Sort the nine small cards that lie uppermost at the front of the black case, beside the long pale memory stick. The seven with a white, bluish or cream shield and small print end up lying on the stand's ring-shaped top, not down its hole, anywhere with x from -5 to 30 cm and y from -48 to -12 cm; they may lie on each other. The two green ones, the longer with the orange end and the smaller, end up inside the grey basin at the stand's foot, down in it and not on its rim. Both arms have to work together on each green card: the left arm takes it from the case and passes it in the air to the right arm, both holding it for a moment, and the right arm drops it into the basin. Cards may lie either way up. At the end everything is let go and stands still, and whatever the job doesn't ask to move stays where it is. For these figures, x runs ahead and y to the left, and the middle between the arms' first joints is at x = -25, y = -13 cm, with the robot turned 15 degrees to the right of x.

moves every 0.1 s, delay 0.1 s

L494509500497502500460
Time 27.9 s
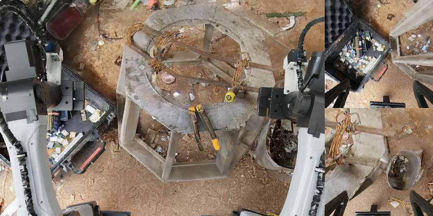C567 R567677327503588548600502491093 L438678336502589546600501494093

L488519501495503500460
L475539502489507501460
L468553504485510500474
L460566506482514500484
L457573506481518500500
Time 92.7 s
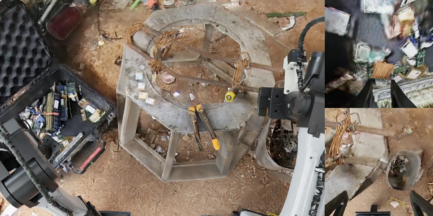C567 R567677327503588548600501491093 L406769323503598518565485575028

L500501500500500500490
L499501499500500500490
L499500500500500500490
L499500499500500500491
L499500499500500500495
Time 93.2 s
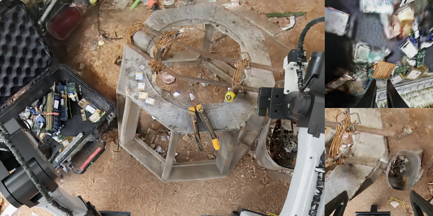C567 R567677327503588548600501491093 L406769323503598518565484575017

L499500500500500500495
L500500500500500500495
L500500500500501500505
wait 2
L498490500500500500507
L496479500
L495457500
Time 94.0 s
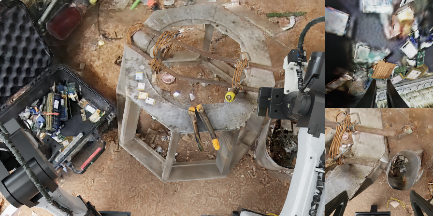C567 R567677327503588548600501491093 L406769323503598518565485575017

L493435502
L500416502502502502500
L511408498501505501500
L533413492499511499500
L551419489498516499500
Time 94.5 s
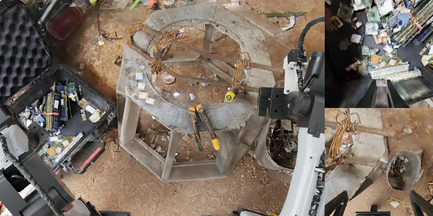C567 R567677327503588548600501491093 L404742327498597524567483572017

L567430488499522499500
L573435487501525500500
L574437488502526501500
L572437490503525502500
L569437492504524503500
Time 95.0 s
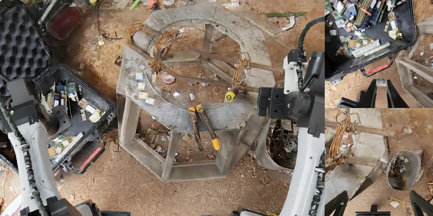C567 R567677327503588548600501491093 L430715329505596528588483545017

L566438491505523503500
L563439491505522504500
L561440491505521505500
L560448493504520505500
L559457493503519505500
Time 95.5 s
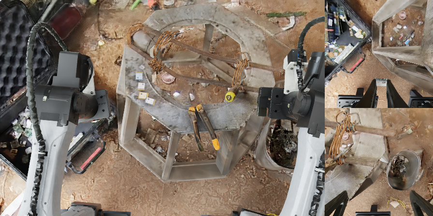C567 R567677327503588548600501491093 L462689332516593534598482504017

L556468491502518505500
L555475491502517505500
L549484491501514504500
L543491492501512504500
L527503494498507505500
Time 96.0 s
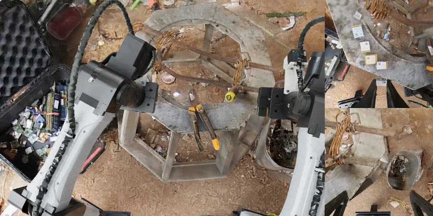C567 R567677327503588548600501491093 L490679331523593530595485472017

L514512496495504507500
L502515498495500508500
L497513499495499507500
L495505499498498505500
L494500498500498503500
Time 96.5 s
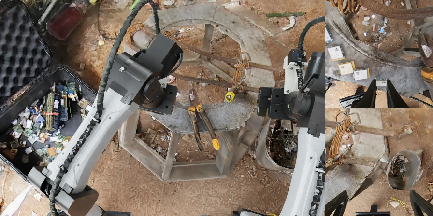C567 R567677327503588548600501491093 L497685330519596520594489467017

L494497498
L495496499
L495496499
L495496499
L496496499
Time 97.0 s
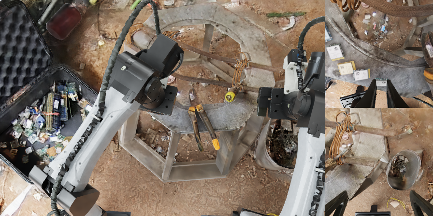C567 R567677327503588548600501491093 L496686330517597519594490468017

L497496499
L498495499
L499495500
L499496500
L500497499
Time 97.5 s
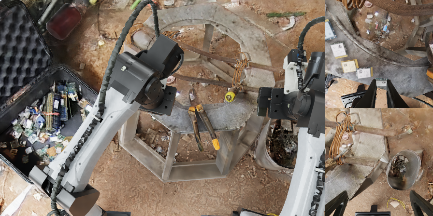C567 R567677327503588548600501491093 L496685330515597520595492469017

L500498499
L500498499
hold
hold
hold
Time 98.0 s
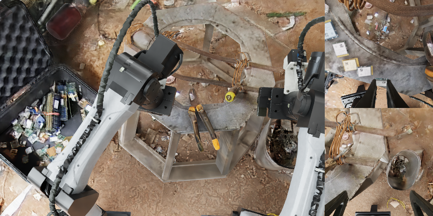C567 R567677327503588548600501491093 L495685330516597521595491469017

hold
L500500500500500500514
L500501500500500500513
L500501500500500500508
hold
hold
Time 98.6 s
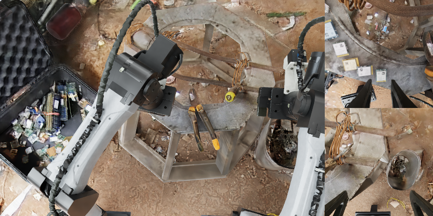C567 R567677327503588548600501491093 L495684330516596521595491469029

hold
L499491501504500497495
L497480502507499494495
L485477503509494494495
L473478505509490495500
L452492510506480499500
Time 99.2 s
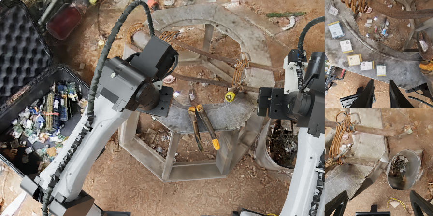C567 R567677327503588548600501491093 L493680329520594527595489469024

L435508514502473502500
L425530518497466505500
L424544521495463506500
L429556524492462507500
L435562527491462506500
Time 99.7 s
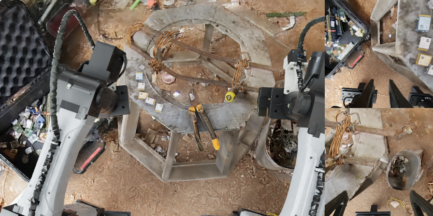C567 R567677327503588548600501491093 L465688330504596529599493509023

L438565529491462506500
L439569530490462506500
L438571530489462506500
L436572529489462507500
L437572525490463507500
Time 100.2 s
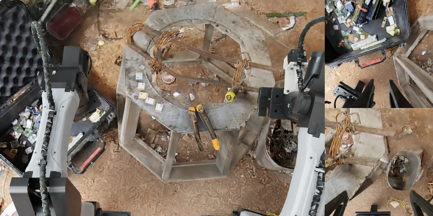C567 R567677327503588548600501491093 L440715337487599508582506557023

L439573522490465507500
L448575515492472506500
L455577509494477506500
L466572502497485504500
L473567500498491504500
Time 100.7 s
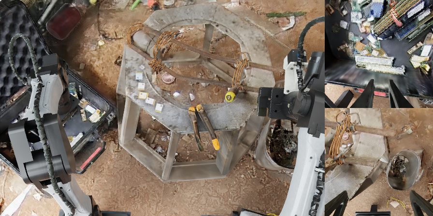C567 R567677327503588548600501491093 L419744342482598489554519582023

L481550500500495503500
L486538501500498502500
L490522501
L492514499
L494511495497500501500
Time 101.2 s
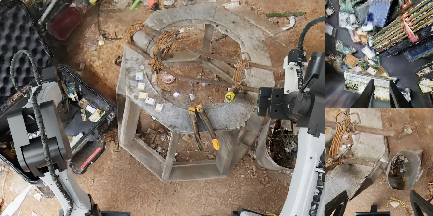C567 R567677327503588548600501491093 L414758343481598491549518585023

L496510492495500501500
L496511490495500501500
L497510489494500500500
L497509490495500500500
L498505493496500500500
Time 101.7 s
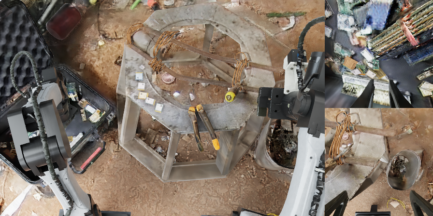C567 R567677327503588548600501491093 L413760343480597490548519586023

L499502495
L500500497
L501500497
L501500498
hold
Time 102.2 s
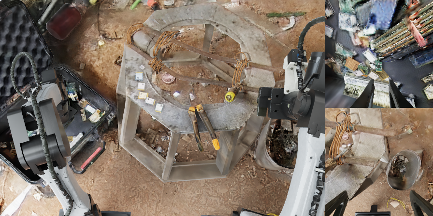C567 R567677327503588548600501491093 L413761342480597488548521585023

hold
hold
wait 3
L498507499
L496515498501499500500
L494520497
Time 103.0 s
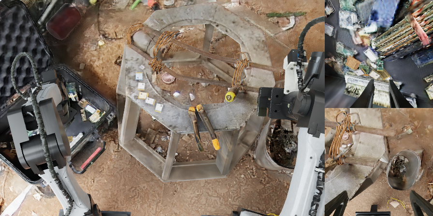C567 R567677327503588548600501491093 L413762341480597487548522585023

L493521498
L494515502
L496509505503500500500
L497504506503500500500
L498503505
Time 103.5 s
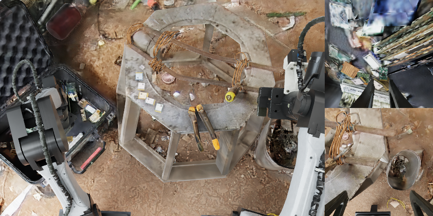C567 R567677327503588548600501491093 L412768339481597485548523585023

L498502505
L499501505
L499501505
L499500504
L500500503
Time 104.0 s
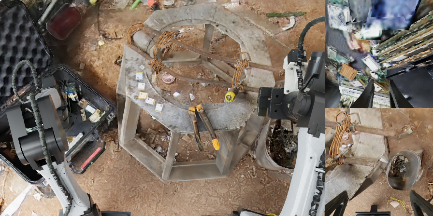C567 R567677327503588548600501491093 L411768340480597486548522585023

hold
hold
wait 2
L502502500
L502504499
L501506499
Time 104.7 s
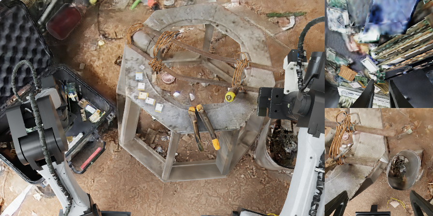C567 R567677327503588548600501491093 L411768340480597487547521585023

L501508498
L501508497
L500507496
L500505497
L500504497
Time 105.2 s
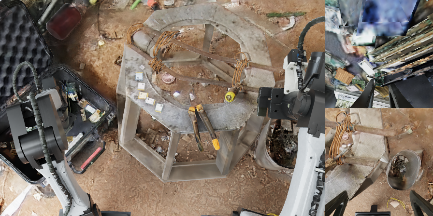C567 R567677327503588548600501491093 L411770340480597487547521586023

L500504497500500500495
L501503497499500500495
L501503497499500500490
L500502498499500500490
L500501498499500500492
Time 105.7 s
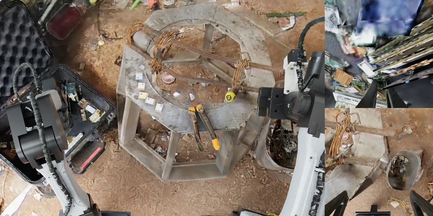C567 R567677327503588548600501491093 L411771340480597488548521586014

L501501498500500500494
L501501498499500500495
L500501498499500500495
L501501498499500500505
L500501498
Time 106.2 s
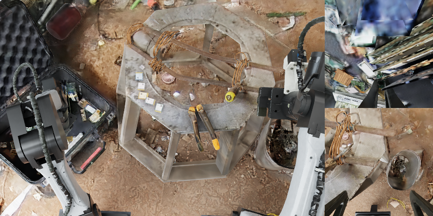C567 R567677327503588548600501491093 L411771340480597488548521586012

L500501498
L500501498
L500501498
L500501498
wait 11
R502494506504501499495 L503491500500500500507
R503489511508501498495 L504482501
R504477523515502498494 L506470504
R504467532521503499494 L507459507
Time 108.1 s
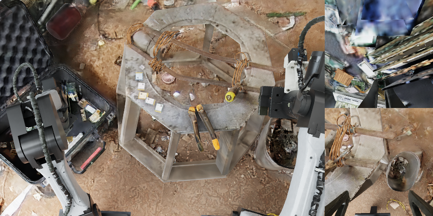C567 R567676328504587550600501491088 L411770339481597486548522585012

R496454543527504505494 L508437517504499500500
R489444552532504510494 L509419527509499501500
R475442559533502519494 L512402528516498499500
R466446562531500526494 L516394523520498495500
R453453559525496534494 L523394519529499489500
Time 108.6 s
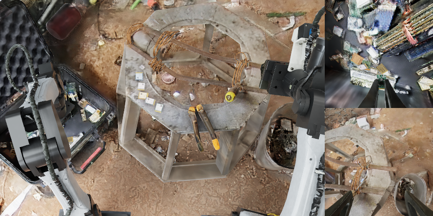C567 R564662343499568573598514489077 L413751344481598489548519586012

R445455555520493539494 L528396521538500483500
R436459548514490543494 L533404526546504480500
R430464541509487545494 L533410532552508478500
R424471532501484545494 L534417536555514480500
R421476525496482544494 L535416542559519482500
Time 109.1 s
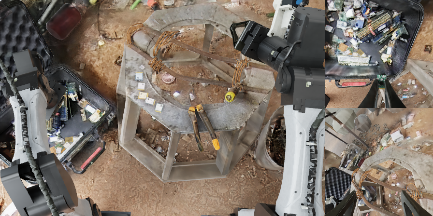C567 R541652361463549579581559501066 L422719349497595532547473584012

R419481517491480542494 L536409543562524487500
R418486510487479540494 L537400540565527491500
R419490502482478536494 L540393531566531497500
R420492496480477533494 L543388522567534501500
R421496489479476528494 L546388509567537505500
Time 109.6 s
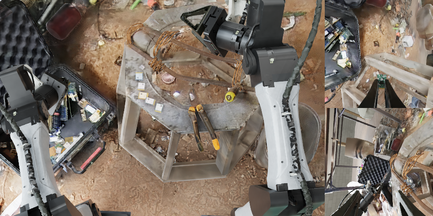C567 R510651365426536557544590500056 L433700359523560576553427542012

R423500484478475525494 L549388498567539509500
R429502480479476520494 L553394485566540513500
R434503478480477516495 L557398475566541517500
R447502479484481512500 L561408467564542519500
R456501480488484509500 L563416462563542521500
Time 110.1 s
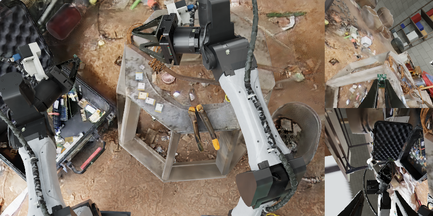C567 R482656357407528522524595480046 L447678361553512584560425473012

R470498485493488506500 L556431465554536520500
R478498490496491505500 L545447469544529517500
R487498496499495503500 L530458473533519513500
R492497498500497503500 L519463477527512510500
R494497500501497502500 L512465479522508508500
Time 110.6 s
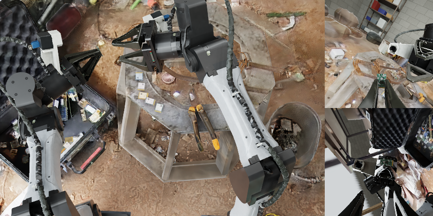C567 R473657352404525508522594473046 L462666358578492561551452429012

R495498500501497502500 L510468482519506506500
R495499500501498501500 L509470484516505506500
R496499500 L508471485515504505500
R496499500 L507474486513503504500
R497498501 L506480488511502503500
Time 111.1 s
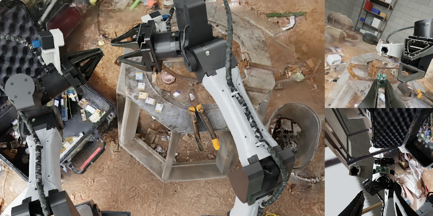C567 R472657352403524507521594473046 L463662355582490557549461422012

R498498501 L504487491507501502500
R499497500 L501493496503500501500
hold
L499501502
L499502502
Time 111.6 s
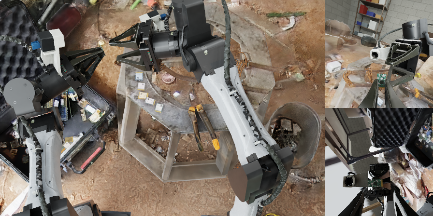C567 R471656352403524506521594474046 L465657352583488554549470418012

L499502502
L499502502
L499502502
L499501501
hold
hold
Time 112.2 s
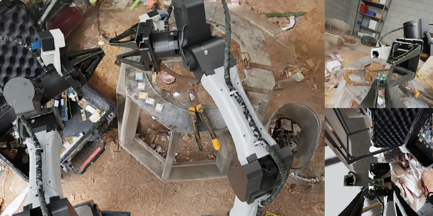C567 R471656352403524506521594474046 L465657352583488554549469418012

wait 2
R496500501501500500500
R492500502
R487501503502499499500
R484503506
R485507509
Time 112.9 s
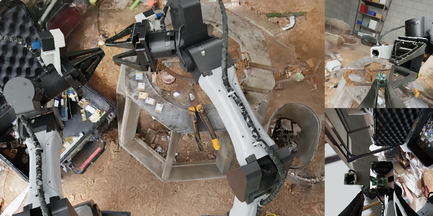C567 R468654351403523505521595476046 L465657352583488554549469419012

R488511509
R492510509499503498500
R495508508
R498506507
R499506507
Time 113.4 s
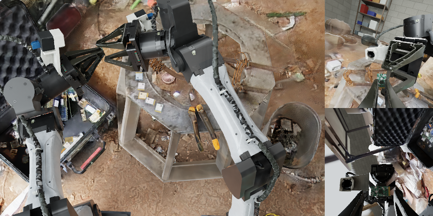C567 R464656351403524504522595476046 L465657353583488555549469419012

R500506507
R500506506
R500506506
R500506506
R500506504
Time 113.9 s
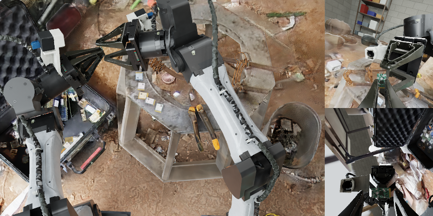C567 R464656352403524506522595476046 L465657353583488555549469419012

R500504503
R500502501
hold
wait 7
R500501500500499500495
R500501500500499500495
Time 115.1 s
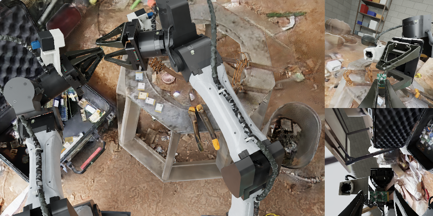C567 R464657353403524507522595476045 L465657353583488555549469419012

R500501500500499500490
R501500499500499500490
R501499499500499501490
R501498498500499501490
R501499499500500501490
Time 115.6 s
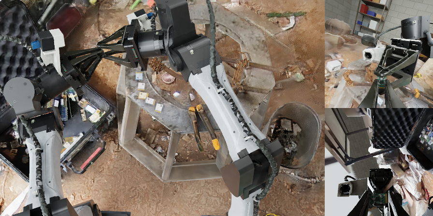C567 R464657353403524506522594476028 L465657353583488555549469419012

R501500498500500500491
R501500498500500500492
R501500498499500500495
R501500498499500500505
hold
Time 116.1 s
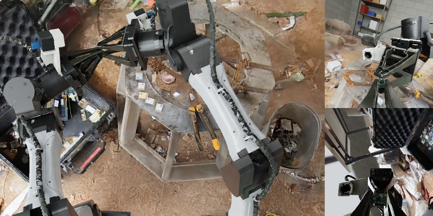C567 R464657353403524506522595476026 L465657353583488555549469419012

hold
hold
hold
hold
hold
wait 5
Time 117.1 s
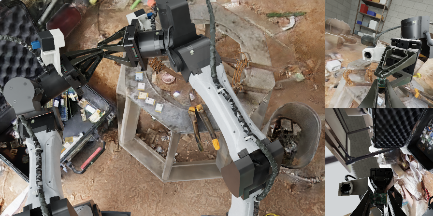C567 R464657353403524506522595476026 L465657352583488554549468419012

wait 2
L500500501501500500514
L500500501501500500514
R500498501 L500501501500500500509
R500494502504500501500 L499502502
R499494502504500501500 L499502502
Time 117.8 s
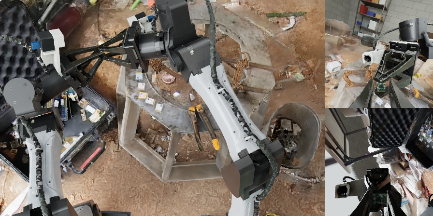C567 R464659352403525505523593473026 L465657352583488554549470418025

R499494502504500501500 L500502502
R499494502504500501500 L491503496499496500500
R499494502504500501500 L482505492500492500500
R509491507506503501500 L475507488499489499511
R519488513508506500500 L474507487498488499511
R539482522512512498500 L469511495490484495506
R557477529515518497500 L464516502481480490500
R575472531518523494500 L456527511470474484500
